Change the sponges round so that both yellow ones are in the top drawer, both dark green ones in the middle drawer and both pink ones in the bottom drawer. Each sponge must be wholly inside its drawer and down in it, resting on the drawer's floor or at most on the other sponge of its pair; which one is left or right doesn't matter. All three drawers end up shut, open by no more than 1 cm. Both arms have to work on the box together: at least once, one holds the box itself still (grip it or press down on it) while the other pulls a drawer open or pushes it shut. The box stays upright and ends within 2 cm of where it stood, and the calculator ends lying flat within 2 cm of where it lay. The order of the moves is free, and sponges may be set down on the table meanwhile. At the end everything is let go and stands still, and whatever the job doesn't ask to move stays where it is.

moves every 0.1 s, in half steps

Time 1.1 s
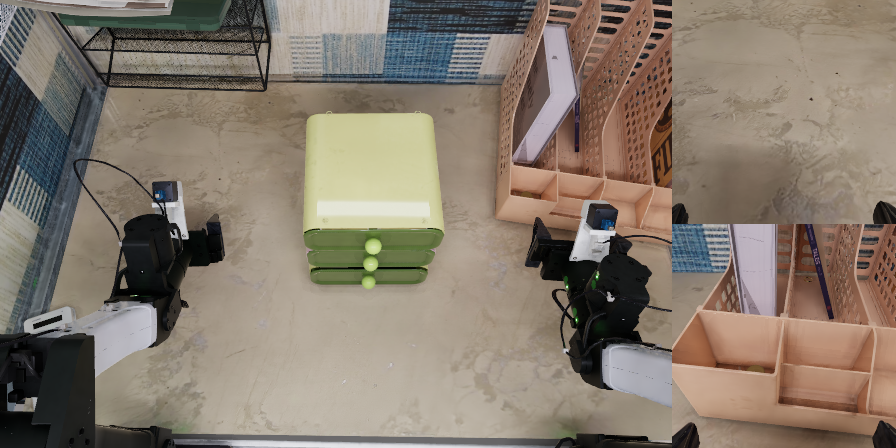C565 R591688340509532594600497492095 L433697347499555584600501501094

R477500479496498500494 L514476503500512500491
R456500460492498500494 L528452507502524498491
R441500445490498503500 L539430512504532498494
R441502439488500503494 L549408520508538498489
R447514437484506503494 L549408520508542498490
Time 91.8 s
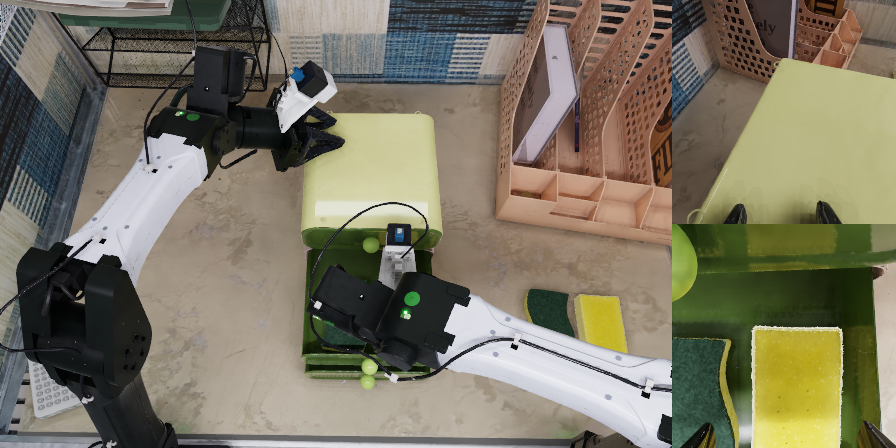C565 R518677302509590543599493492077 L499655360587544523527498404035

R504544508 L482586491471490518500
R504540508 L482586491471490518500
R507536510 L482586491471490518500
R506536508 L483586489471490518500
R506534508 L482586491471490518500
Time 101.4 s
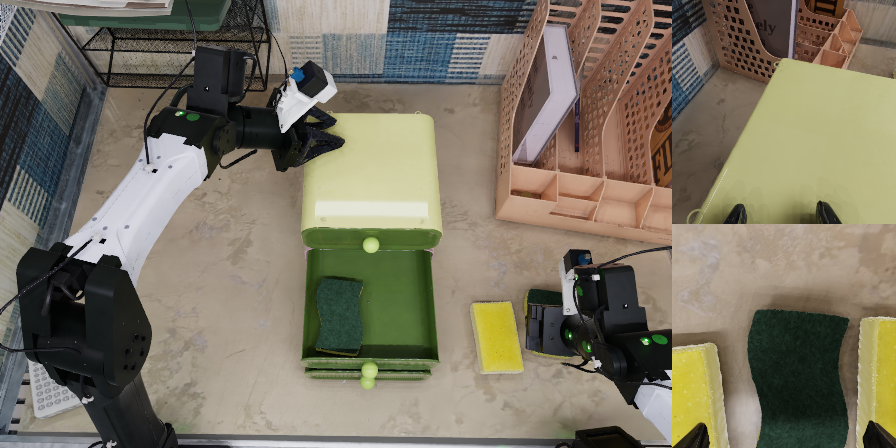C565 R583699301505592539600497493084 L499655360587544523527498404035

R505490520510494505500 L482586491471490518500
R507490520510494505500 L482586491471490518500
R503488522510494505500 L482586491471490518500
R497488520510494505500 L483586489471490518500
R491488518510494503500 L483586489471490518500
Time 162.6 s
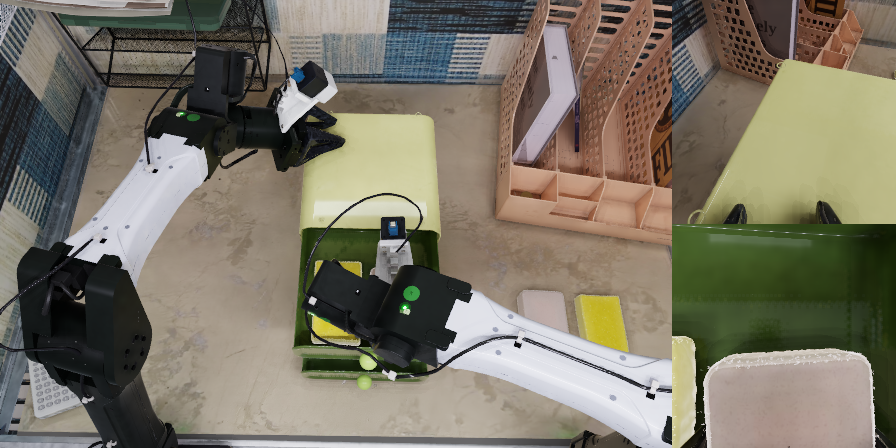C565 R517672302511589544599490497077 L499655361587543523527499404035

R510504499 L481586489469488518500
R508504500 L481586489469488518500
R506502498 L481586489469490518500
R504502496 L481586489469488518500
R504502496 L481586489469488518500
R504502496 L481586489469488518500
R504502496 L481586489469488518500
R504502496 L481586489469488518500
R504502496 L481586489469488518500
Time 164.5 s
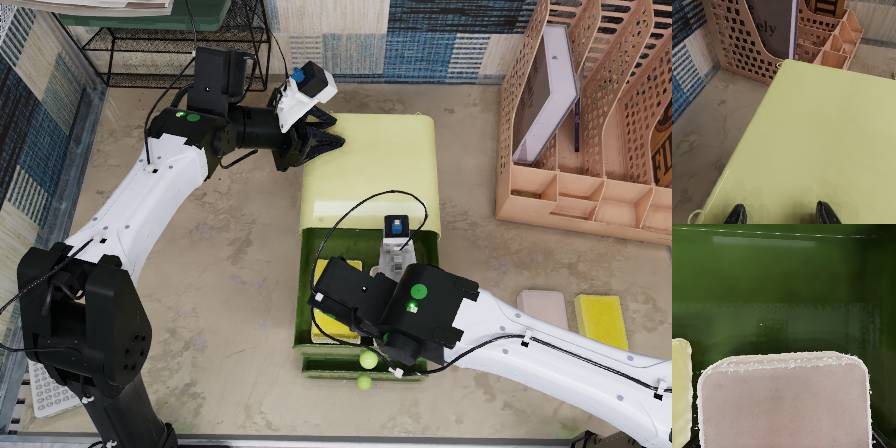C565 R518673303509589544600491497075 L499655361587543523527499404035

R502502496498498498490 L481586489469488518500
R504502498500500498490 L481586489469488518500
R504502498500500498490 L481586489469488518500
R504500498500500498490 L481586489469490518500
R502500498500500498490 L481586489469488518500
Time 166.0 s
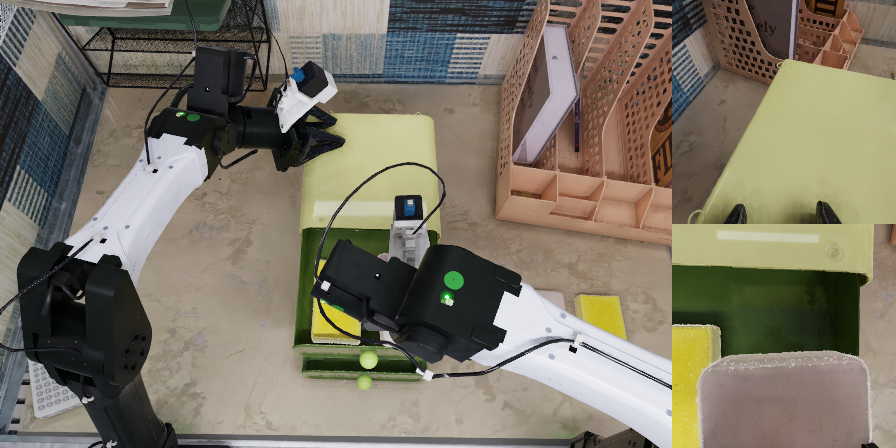C565 R519655300507589544600493498061 L499655361587543523527499404035

R561414481509502512500 L481586489469488518500
R577436488506504508500 L481586489469488518500
R582460496504504506500 L481586489469488518500
R584484500 L481586489469488518500
R584496502498500500500 L481586489469488518500
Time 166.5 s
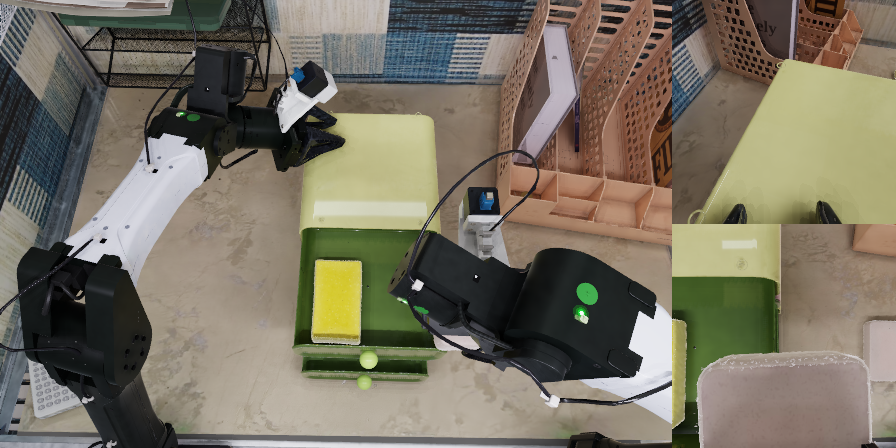C565 R536644296504589546600498496061 L499655361587543523527499404035

R550494503 L481586489469488518500
R546498506 L481586489469488518500
R550510505500494504500 L481586489469488518500
R566518507498496504500 L481586489469488518500
R557528511502496508500 L481586489469488518500
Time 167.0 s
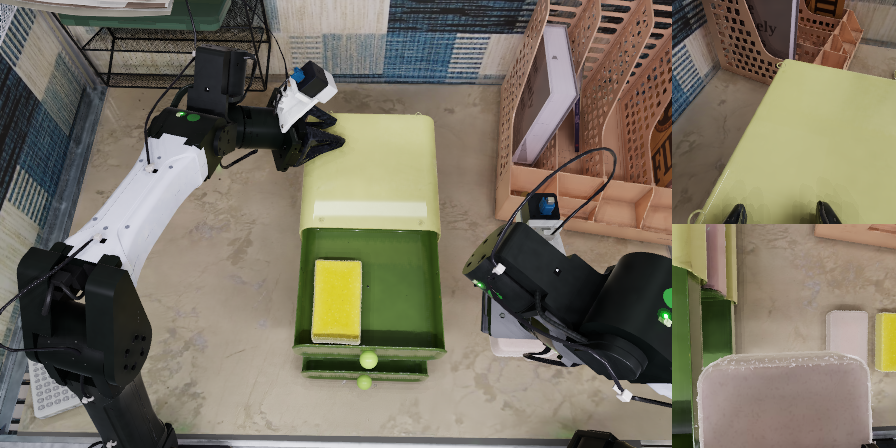C565 R552647295507590542600495494061 L499655361587543523527499404035

R539542516504494508500 L481586489469488518500
R525560521504492508500 L481586489469488518500
R504566530507492510500 L481586489469490518500
R488568535509492512500 L481586489469488518500
R476568537513492511500 L481586489469488518500
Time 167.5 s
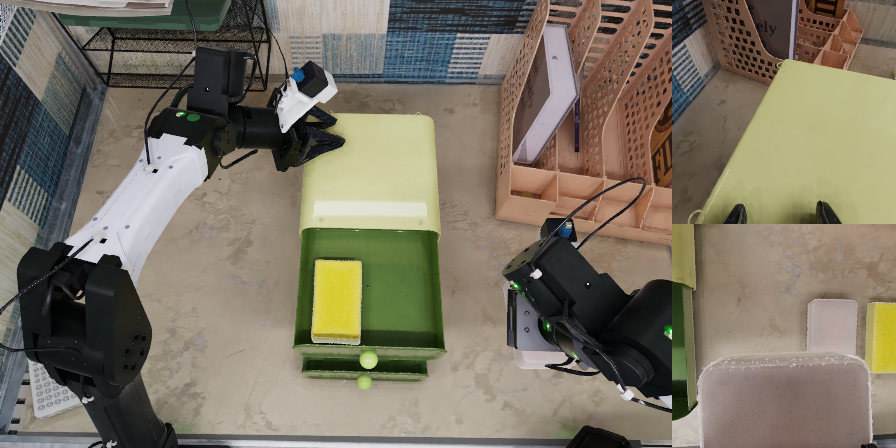C565 R562663294508592538600493496061 L499655361587543523527499404035

R472540537513494513500 L481586489469488518500
R472540537515496513500 L481586489469490518500
R472544541517498513500 L481586489469488518500
R476566537515500511500 L481586489469488518500
R476542535513500511500 L481586489469488518500
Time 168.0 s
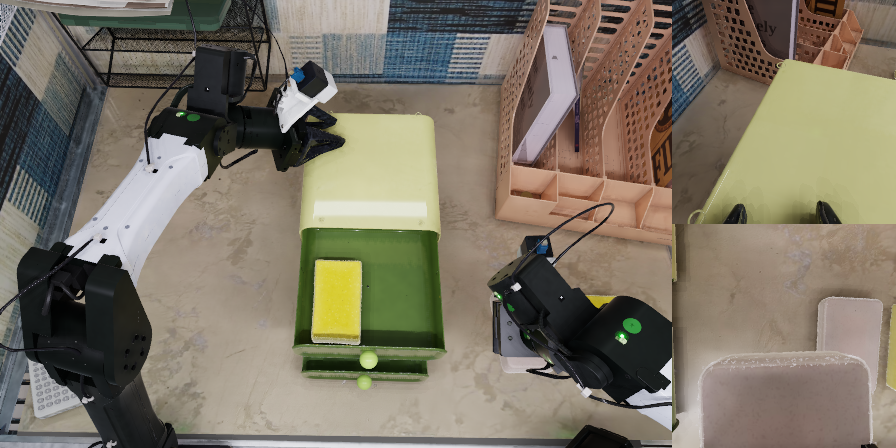C565 R561678295507593537600493498061 L499655361587543523527499404035

R474538539515500513500 L481586489469488518500
R472544543517500515500 L481586489469488518500
R476568539515500511500 L481586489469488518500
R476544535513500511500 L481586489469488518500
R472540541515500511500 L481586489469488518500
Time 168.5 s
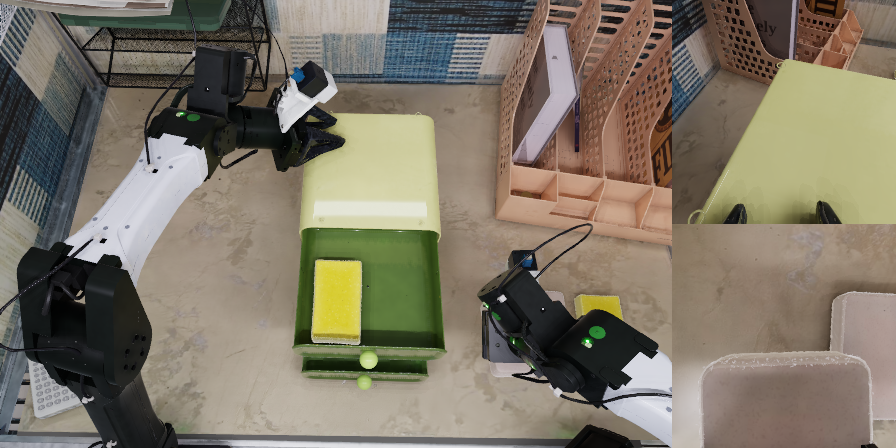C565 R561690297506592538600494498061 L499655361587543523527499404035

R472546545517500513500 L481586489469488518500
R476570541513500511500 L481586489469488518500
R478548535512500509500 L481586489469488518500
R472542539515500511500 L481586489469488518500
R470546544519500513500 L481586489469488518500
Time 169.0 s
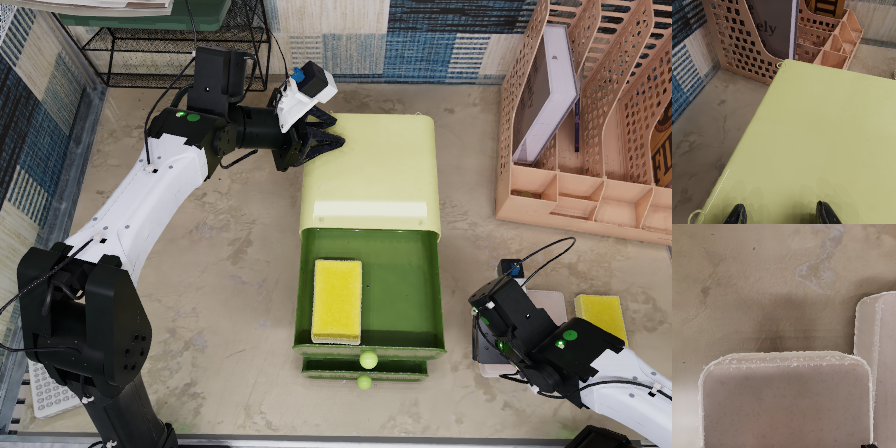C565 R561703298506592538600495498061 L499655361587543523527499404035

R476546537515500511500 L481586489469490518500
R480540531512500509500 L481586489469490518500
R476522535517500513500 L481586489469488518500
R476508533517500511524 L481586489469488518500
R479502529512500509524 L481586489469488518500
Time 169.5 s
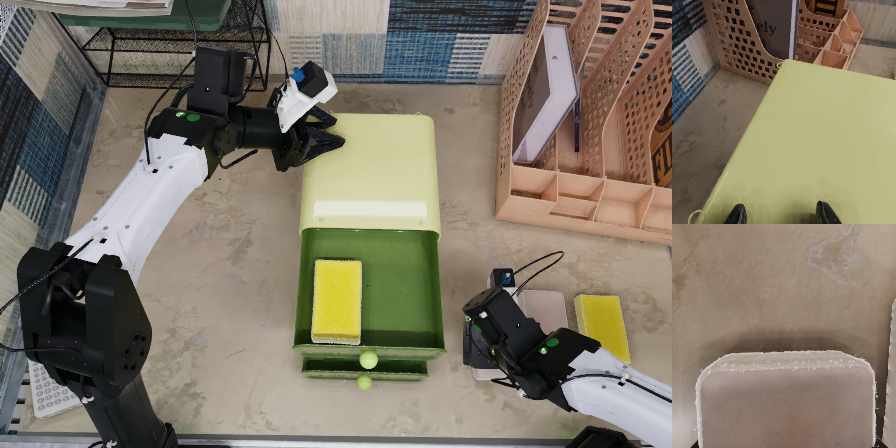C565 R561712298505592539600495498076 L499655361587543523527499404035

R481492527512500509515 L481586489469490518500
R500500500500500500500 L481586489469488518500
L481586489469488518500
L481586489469488518500
L481586489469490518500
L481586489469488518500
L481586489469488518500
L481586489469488518500
L481586489469490518500
L481586489469488518500
R502472498 L481586489469488518500
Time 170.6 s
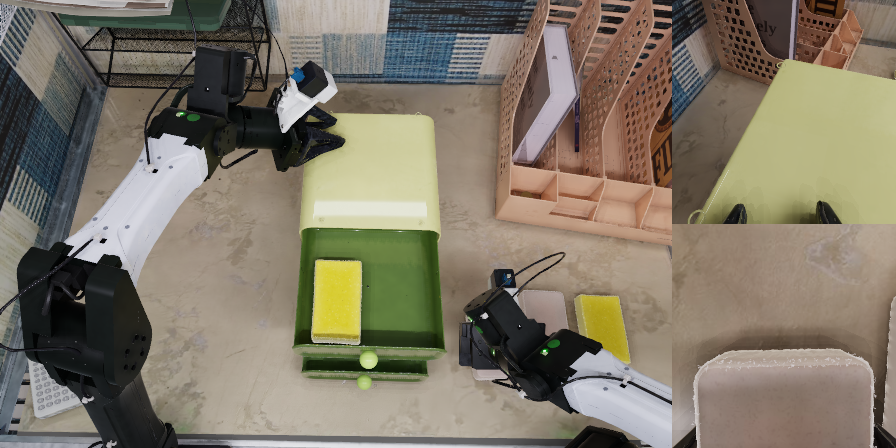C565 R561712298505592539600495498084 L499655361587543523527499404035

R506444494 L481586489469488518500
R512404495 L481586489469488518500
R512372503506500504500 L481586489469488518500
R540400508504500504500 L481586489469488518500
R568446502502498502500 L481586489469490518500
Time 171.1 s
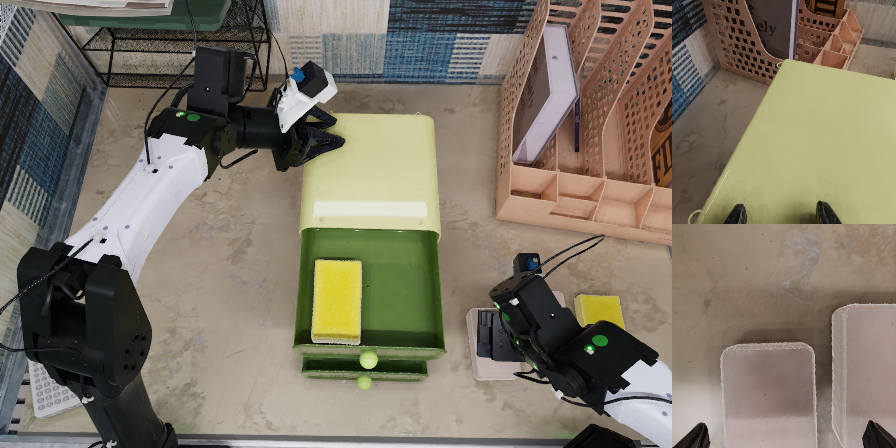C565 R566695298504591541600497495084 L499655361587543523527499404035

R586486498 L481586489469488518500
R580502500498490500500 L481586489469488518500
R573506508502484502500 L481586489469488518500
R571506514504482504500 L481586489469488518500
R537500518508480504500 L481586489469488518500
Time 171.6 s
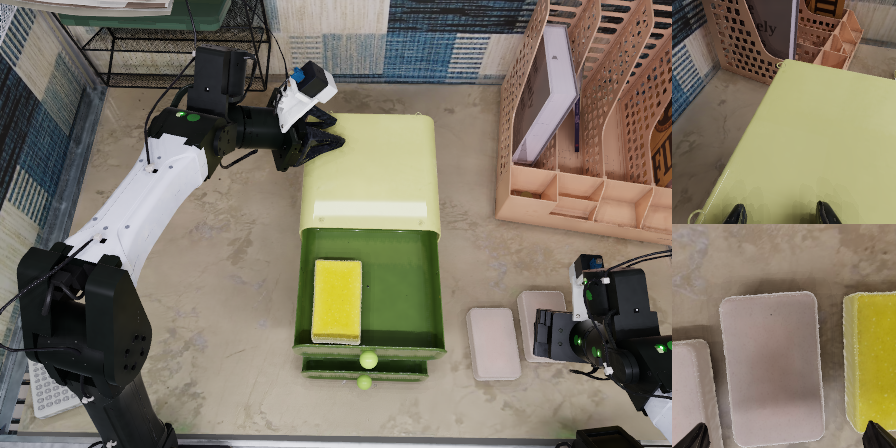C565 R586696297508593536599496489084 L499655361587543523527499404035

R535496528512478503500 L481586489469488518500
R542496532514478505500 L481586489469488518500
R564498535516486505500 L481586489469488518500
R546496534516484503500 L481586489469490518500
R532494536516480501500 L481586489469488518500
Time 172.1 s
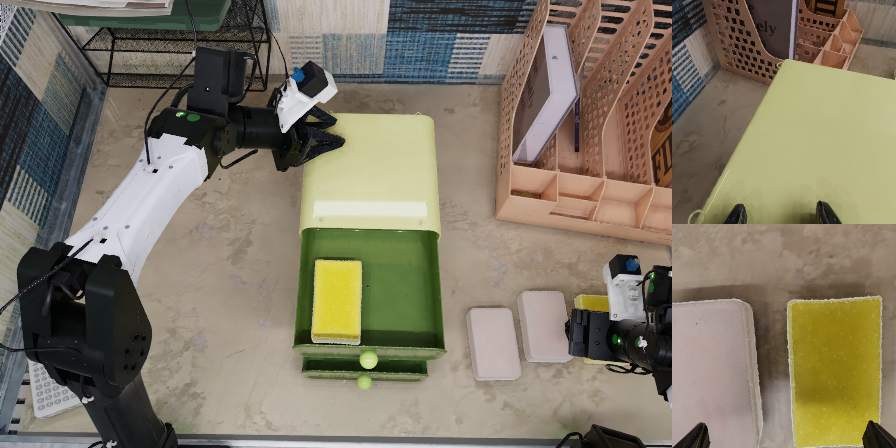C565 R598697297504593536600499491084 L499655361587543523527499404035

R528490537518480501500 L481586489469488518500
R534488534518486501500 L481586489469488518500
R532484536518488499500 L481586489469490518500
R524480539518488499500 L481586489469488518500
R522478539518490497500 L481586489469488518500
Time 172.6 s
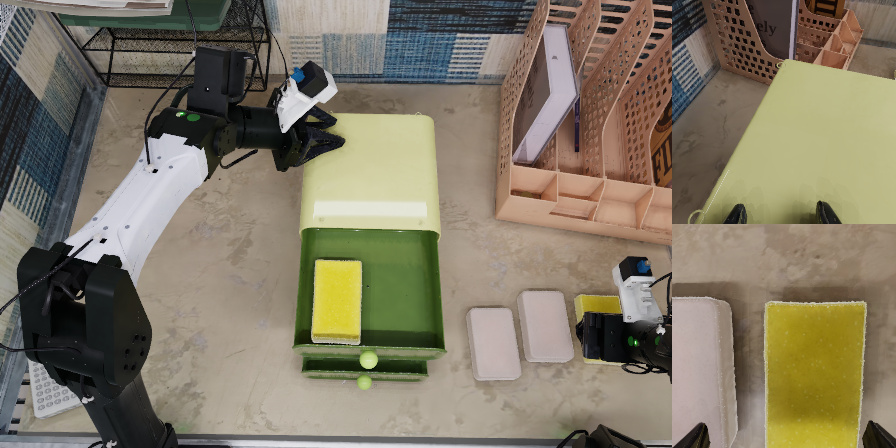C565 R603700297500593536600501495084 L499655361587543523527499404035

R524474541520492497500 L481586489469488518500
R524474541520492497500 L481586489469488518500
R526474539518494497500 L481586489469490518500
R526476539518494497500 L481586489469488518500
R520474537518494495500 L481586489469488518500
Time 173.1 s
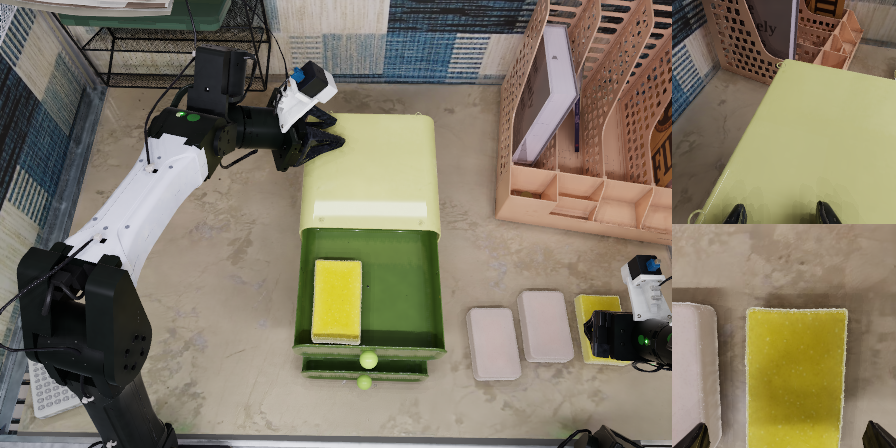C565 R606700298499593537600502496084 L499655361587543523527499404035

R514474535518494495500 L481586489469490518500
R510474536518494495500 L481586489469488518500
R510474534518496497500 L481586489469488518500
R510474534516496497500 L481586489469490518500
R510474534516498497500 L481586489469490518500
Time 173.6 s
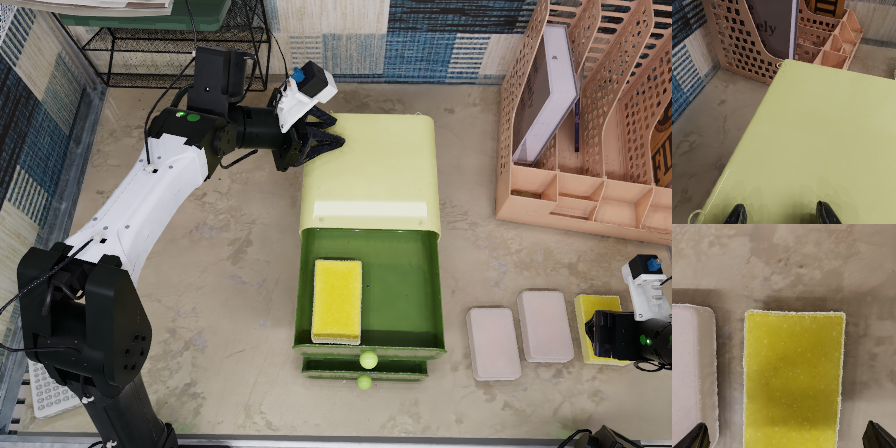C565 R606700298499593538600502498084 L499655361587543523527499404035

R510476534516498495500 L481586489469488518500
R510476532516498495500 L481586489469488518500
R510476532516498497500 L481586489469490518500
R510478530516498497500 L481586489469488518500
R510478532516498497500 L481586489469488518500
R510478532516498497500 L481586489469488518500
R510478530516498495500 L481586489469490518500
R510478530514498495500 L481586489469488518500
R510478530514498497500 L481586489469488518500
R510478530514498497500 L481586489469490518500
R510478530514498497500 L481586489469488518500
R510478530514498495500 L481586489469488518500
R510476530516498495500 L481586489469490518500
R507480528514498497500 L481586489469488518500
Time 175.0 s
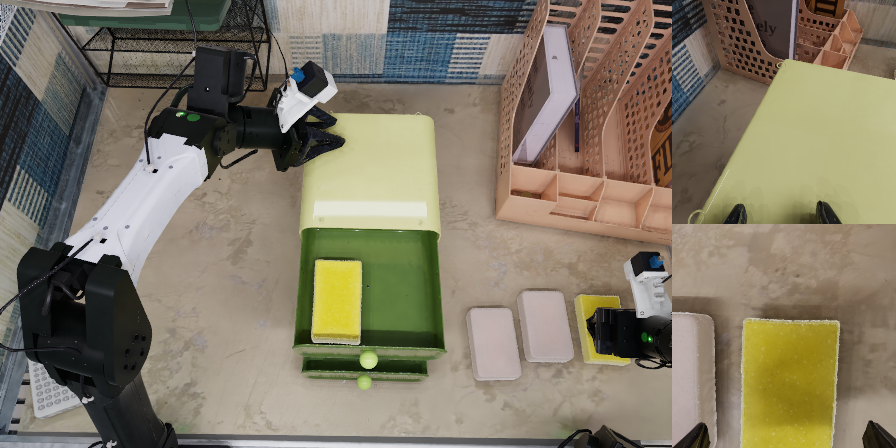C565 R607699300499592539600502498084 L499655361587543523527499404035

R505482524512498497500 L481586489469488518500
R505482522512498497500 L481586489469488518500
R505482522512498497500 L481586489469488518500
R505482522510498497500 L481586489469488518500
R505482522510498497500 L481586489469488518500
R509504524510502499500 L481586489469490518500
R513528523510506501500 L481586489469488518500
R511550521510506501500 L481586489469488518500
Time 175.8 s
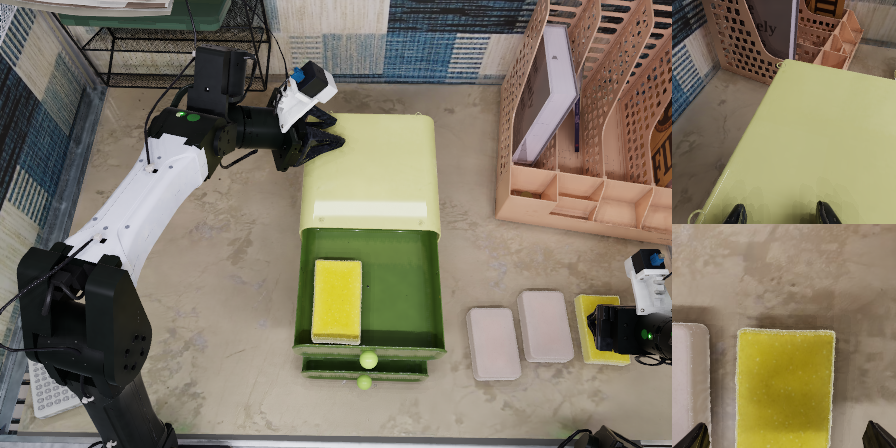C565 R608701301500592540600502497084 L499655361587543523527499404035

R507564516508504502500 L481586489469488518500
R503552516510502499500 L481586489469490518500
R505534518514502497500 L481586489469488518500
R507512520516502497495 L481586489469488518500
R507502520514502497495 L481586489469488518500
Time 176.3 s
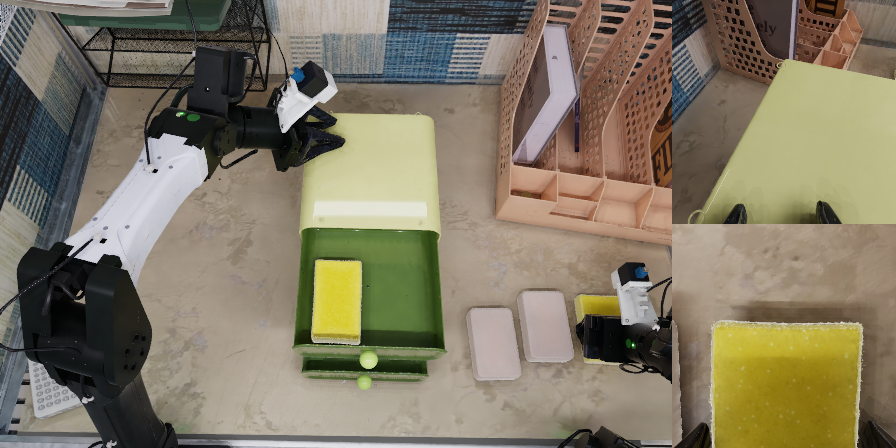C565 R607711300499592540600502497082 L499655361587543523527499404035

R505496518510502499490 L481586489469488518500
R503498514508502500490 L481586489469488518500
R499500510506502502490 L481586489469490518500
R499500510506502502490 L481586489469488518500
R498500508506502502490 L481586489469488518500
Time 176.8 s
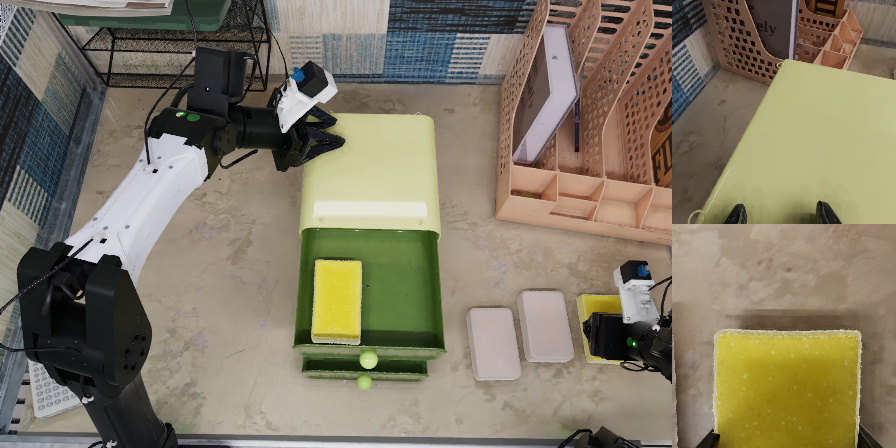C565 R608710301500591542600502496065 L499655361587543523527499404035

R498500508506500502490 L481586489469488518500
R498500508506500502490 L481586489469488518500
R498500508506500502490 L481586489469490518500
R498500508506500502490 L481586489469488518500
R498500508506500500495 L481586489469488518500
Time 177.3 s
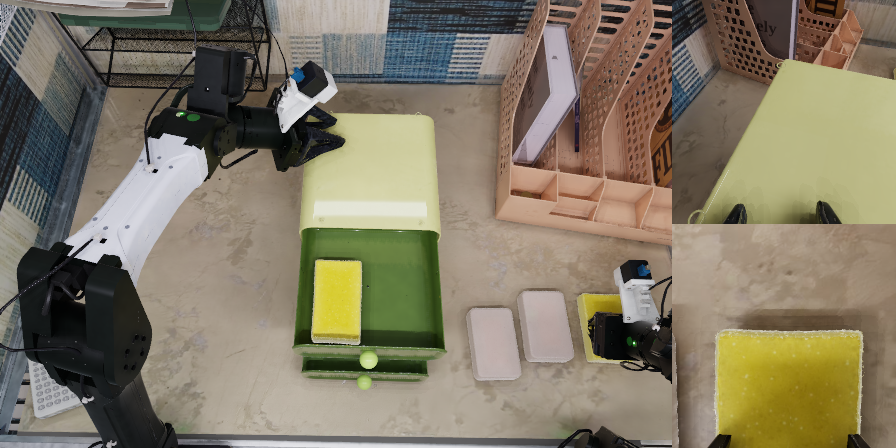C565 R608710302500591542600502496055 L499655361587543523527499404035

R498502506504500500495 L481586489469490518500
R496456504504502500495 L481586489469488518500
R496410502502502502505 L481586489469488518500
R480372501 L481586489469490518500
R464356500 L481586489469490518500
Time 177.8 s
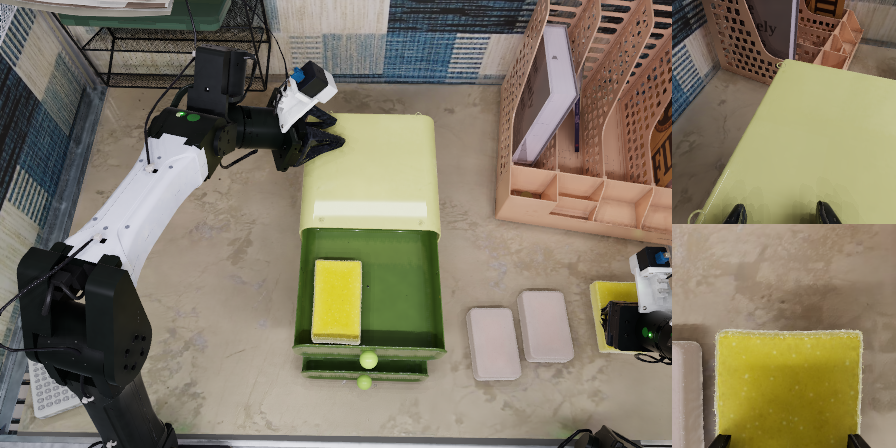C565 R609696304502588547600500496055 L499655361587543523527499404035

R427382480496500504500 L481586489469488518500
R406406465488502507500 L481586489469488518500
R402416461486506507500 L481586489469488518500
R408412463488512505500 L481586489469488518500
R414406466490516501500 L481586489469488518500
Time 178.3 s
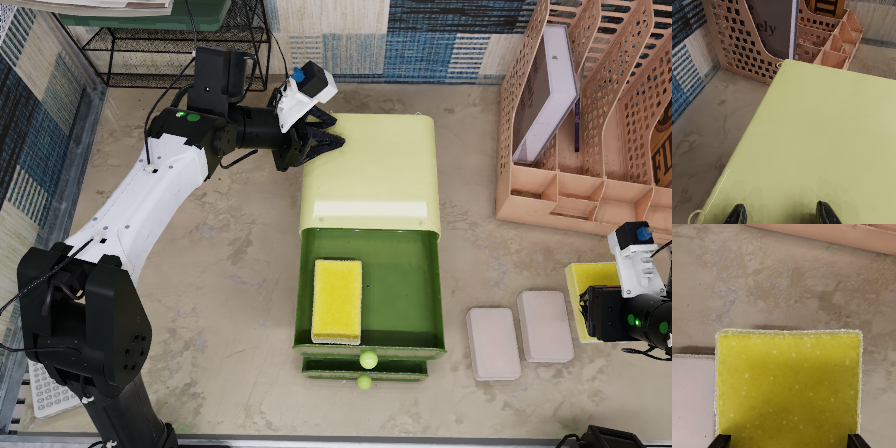C565 R588674302496588547600503504055 L499655361587543523527499404035

R420406468492518500500 L481586489469490518500
R424406472494522498500 L481586489469488518500
R429410474494524496500 L481586489469488518500
R423416480496524494500 L481586489469488518500
R421424484496526492500 L481586489469488518500
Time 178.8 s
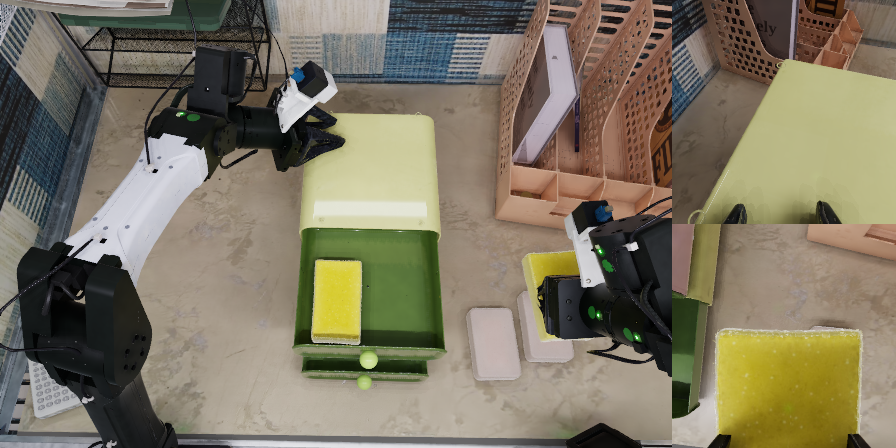C565 R565655298493590544600504507055 L499655361587543523527499404035

R431442492500526492500 L481586489469488518500
R442454497504526492500 L481586489469490518500
R450462499506526492500 L481586489469490518500
R472468501508522494500 L481586489469488518500
R466476508510518493500 L481586489469488518500
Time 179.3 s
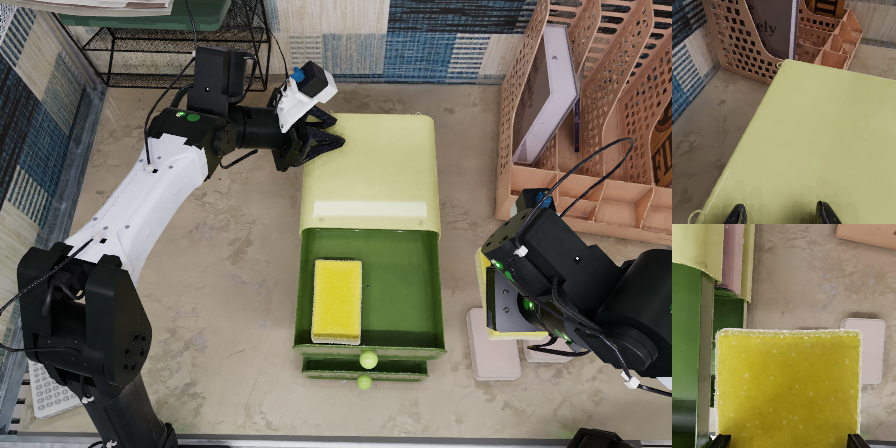C565 R550648297499591541600501501055 L499655361587543523527499404035

R456480510510514493500 L481586489469488518500
R433478511510510493500 L481586489469490518500
R453482512510510495500 L481586489469490518500
R455488514510510495500 L481586489469488518500
R451490515512508493500 L481586489469488518500
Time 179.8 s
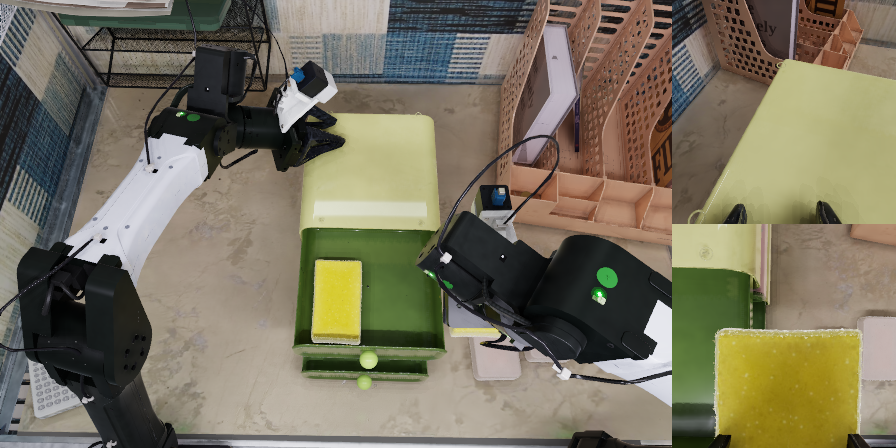C565 R538648298502591541600498499055 L499655361587543523527499404035

R433488517512506493500 L481586489469490518500
R447494517512506493500 L481586489469490518500
R461496514510506493500 L481586489469488518500
R471490514512506495500 L481586489469488518500
R467488514512504497500 L481586489469488518500
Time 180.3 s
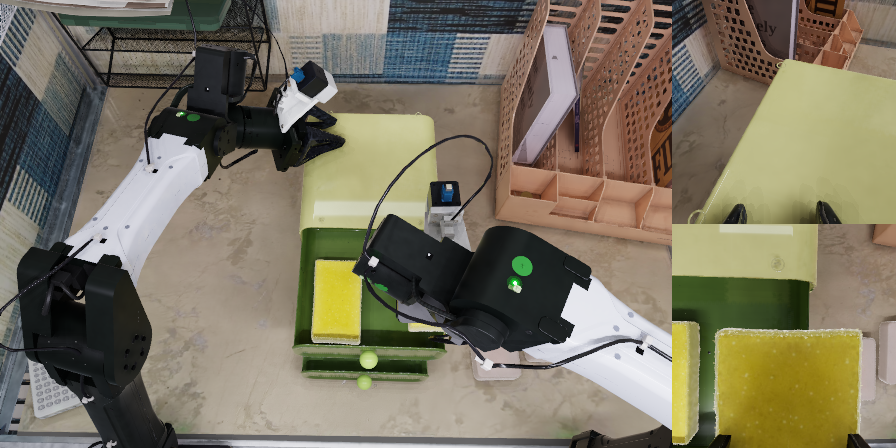C565 R526648300504591541600496498055 L499655361587543523527499404035

R471492512512504495500 L481586489469490518500
R477494511510504495500 L481586489469488518500
R483492511510504495500 L481586489471488518500
R487490511510502495500 L481586489469490518500
R486490509510502495500 L481586489469490518500
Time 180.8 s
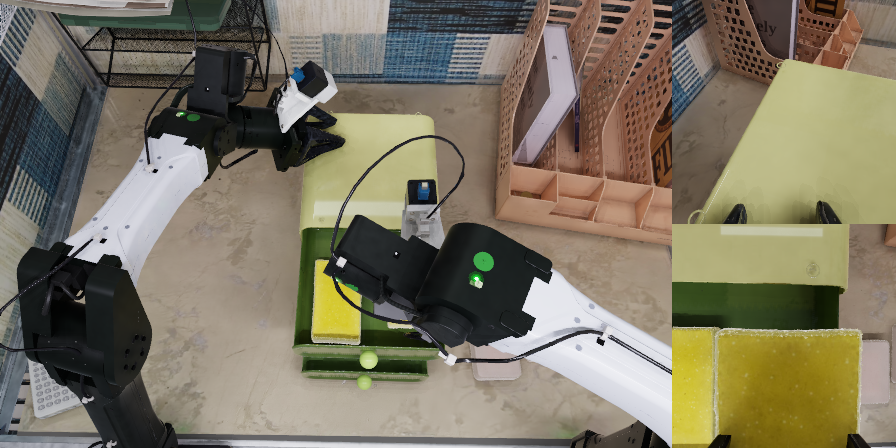C565 R520649301505591542600496498055 L499655361587543523527499404035

R486490509510502495500 L481586489469488518500
R486492509510502493500 L481586489469488518500
R492492508510502493500 L481586489469490518500
R498490506510502495500 L481586489469490518500
R502490506510502495500 L481586489469488518500
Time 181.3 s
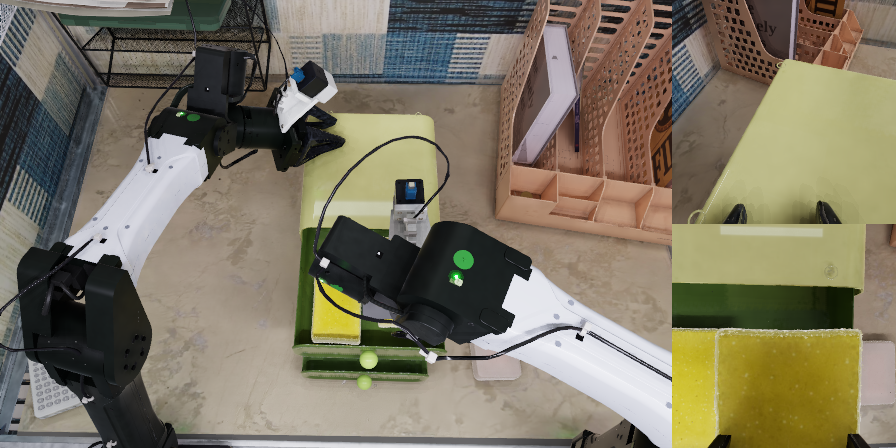C565 R518650302505591542600495498055 L499655361587543523527499404035

R504488506510502495500 L481586489469488518500
R504488506510502495500 L481586489469488518500
R504488506510500495500 L481586489469490518500
R502488506510500495500 L481586489469488518500
R502488506510500495500 L481586489469488518500
R502488506510500495500 L481586489469488518500
R502488506510500495500 L481586489469490518500
R502488506510500495500 L481586489469490518500
R502490506510502497500 L481586489471488518500
R502496506506502498500 L481586489469488518500
R502498504 L481586489469488518500
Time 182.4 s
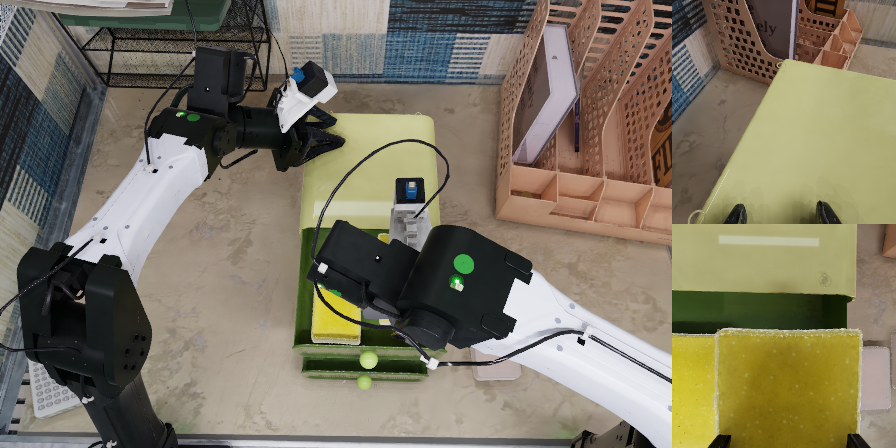C565 R518648302506589545600494498055 L499655361587543523527499404035

L481586489469490518500
L481586489469490518500
L481586489469488518500
R494530508500500498500 L481586489469488518500
R489558515498500496500 L481586489469488518500
R487568517496500494500 L481586489469490518500
R487574517 L481586489469488518500
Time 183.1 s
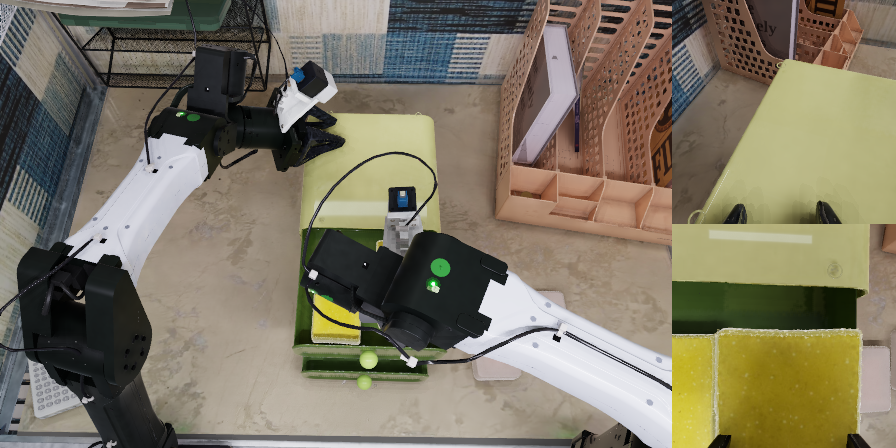C565 R518654302510589544599490497055 L499655361587543523527499404035

R487578515 L481586489469488518500
R497586510 L481586489469488518500
R498578508 L481586489469488518500
R500552506503500510500 L481586489469488518500
R504528504505500512500 L481586489469488518500
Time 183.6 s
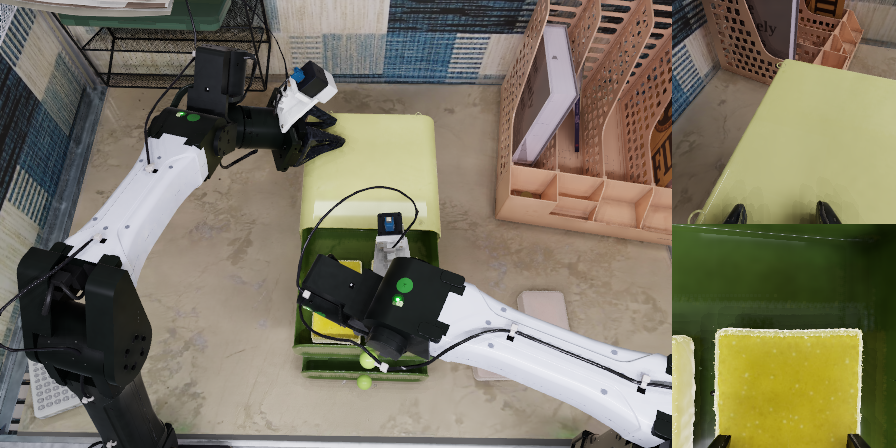C565 R518671303513589543599487498055 L499655361587543523527499404035

R504510504505500512518 L481586489469490518500
R504510504500500508518 L481586489469488518500
R504508504500500504512 L481586489469488518500
R504504506 L481586489469488518500
R506504504 L481586489469490518500
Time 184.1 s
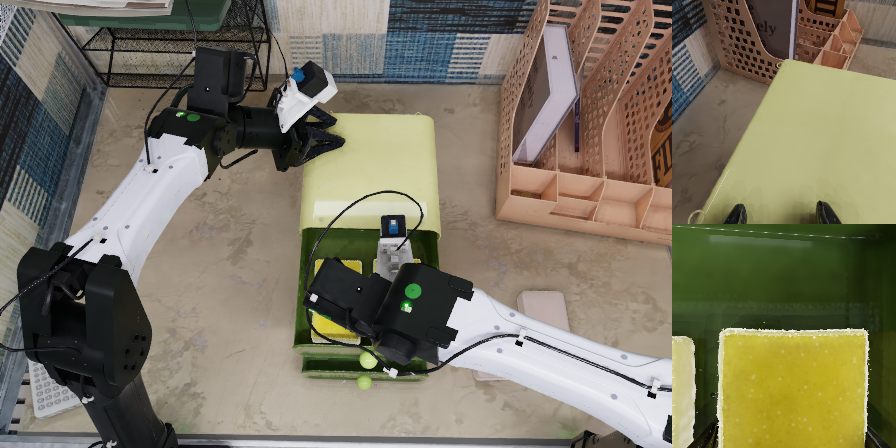C565 R517672303511589544599489497072 L499655361587543523527499404035

R508504504 L481586489469488518500
R512482495 L481586489471488518500
R517460489 L481586489469488518500
R517426487 L481586489469488518500
R513396487 L481586489469488518500
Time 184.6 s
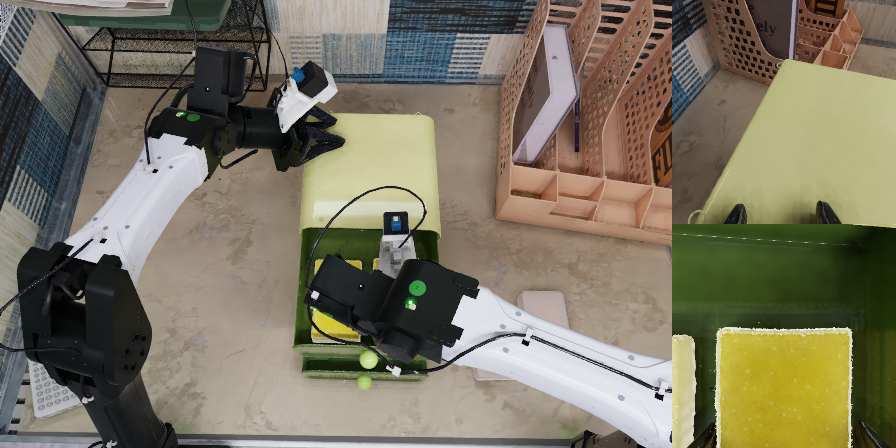C565 R518667303510589544599490497072 L499655361587543523527499404035

R501374478507500512500 L481586489469488518500
R494370462509500514500 L481586489469490518500
R489410434511500513495 L481586489469488518500
R486448419511502513495 L481586489469488518500
R487482413511504511500 L481586489469490518500
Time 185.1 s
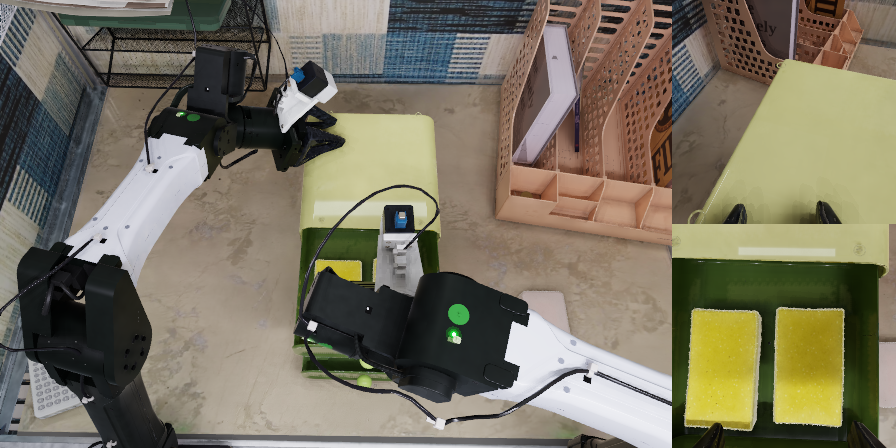C565 R512648293498586551600502500068 L499655361587543523527499404035

R497492442508508508500 L481586489469490518500
R497498448511510511495 L481586489469488518500
R493504444513510513495 L481586489469488518500
R486510429517508515500 L481586489469490518500
R485532441518506509500 L481586489469488518500
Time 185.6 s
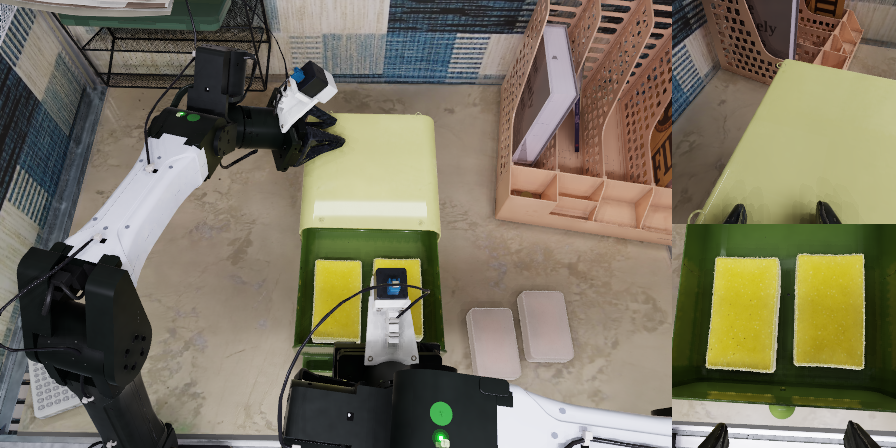C565 R508650279495583556600506501063 L499655361587543523527499404035

R492554466518510503500 L481586489469488518500
R497570486518510497500 L481586489469488518500
R496572508522510495500 L481586489469488518500
R493576526526506491500 L481586489469490518500
R492562530522504493500 L481586489469488518500
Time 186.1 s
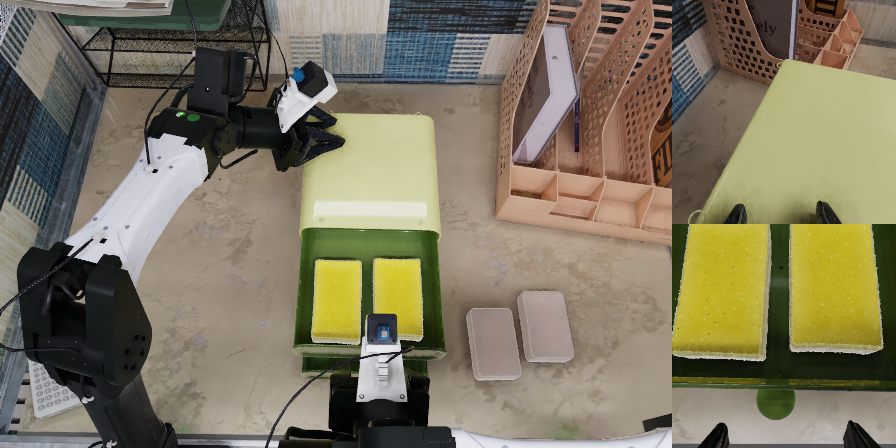C565 R508664277502576565600499498063 L499655361587543523527499404035

R493536550524502497500 L481586489469488518500
R493510566526502503500 L481586489469490518500
R499498590534502502500 L481586489469490518500
R501494600540500500500 L481586489469488518500
R501488588540498500500 L481586489471488518500
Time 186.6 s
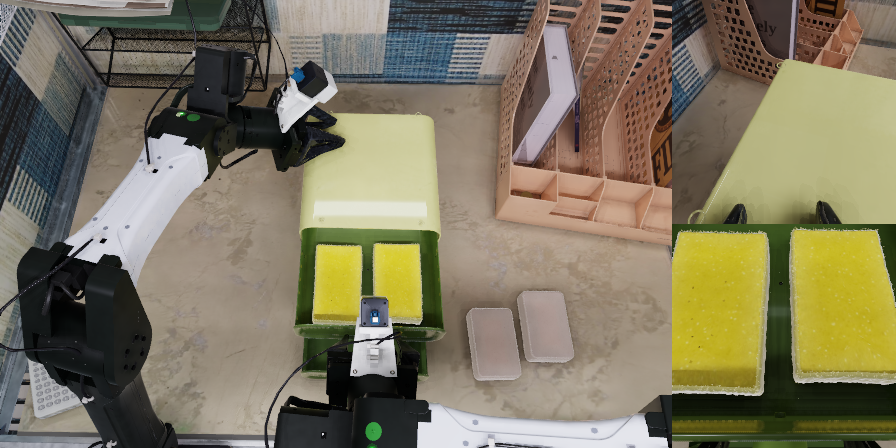C565 R508670287504567574600498496063 L499655361587543523527499404035

R499478590542498502500 L481586489469488518500
R497472592544496504500 L481586489469490518500
R497472588542498504500 L481586489469490518500
R497470592544498504500 L481586489469488518500
R493468596544498504500 L481586489469488518500
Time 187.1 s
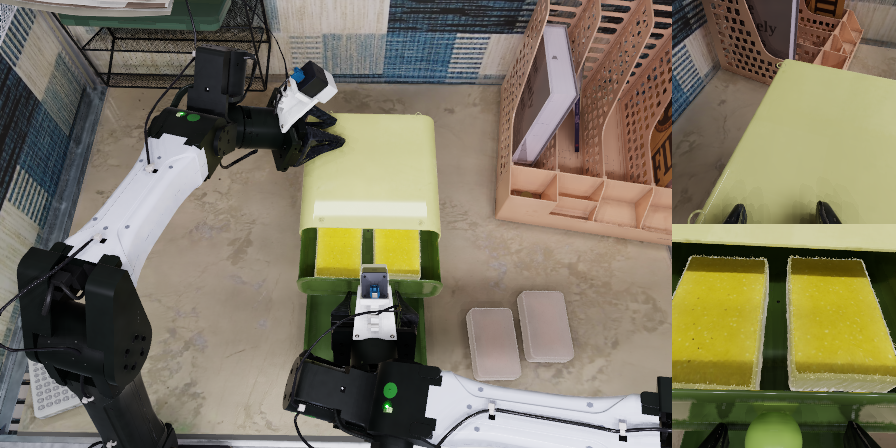C565 R510671305505548588600495497063 L499655361587543523527499404035

R495468590542498506500 L481586489469490518500
R492464583532498508500 L481586489469490518500
R488460573524498509500 L481586489469488518500
R487460567517498511500 L481586489469488518500
R491470563511498509500 L481586489469488518500
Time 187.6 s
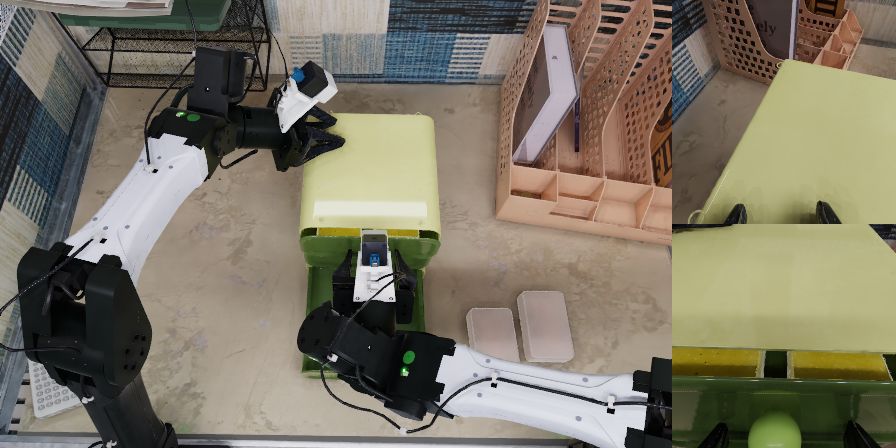C565 R510668319505534594600496496063 L499655361587543523527499404035

R492482542506498506500 L481586489469490518500
R489492525502496506500 L481586489469488518500
R491498486500496506500 L481586487469490518500
R494498454498498508500 L481586487469490518500
R496500428498498508500 L481586487469490516500
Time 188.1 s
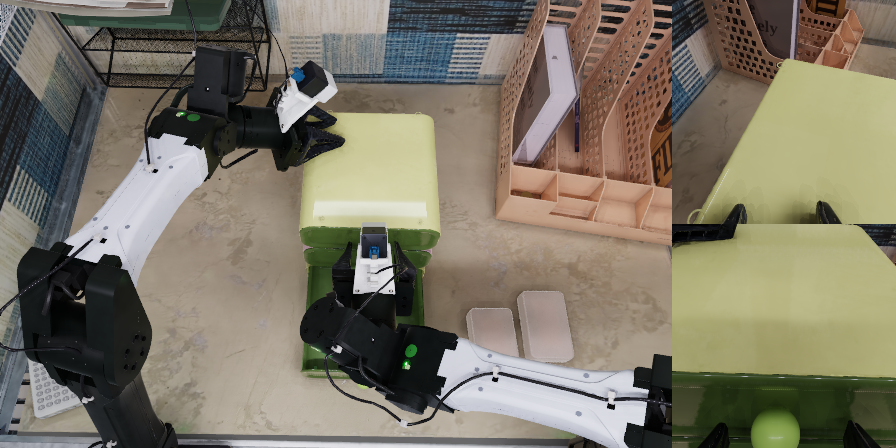C565 R509668319504534594600495497063 L499655361587544524527499404035

R522504415488500507500 L481586487469490516500
R550502421478502507500 L481586487469490516500
R567502438474506507500 L481586487469490518500
R577512446466506506500 L481586487469490518500
R579528446456502504500 L481586487469490516500
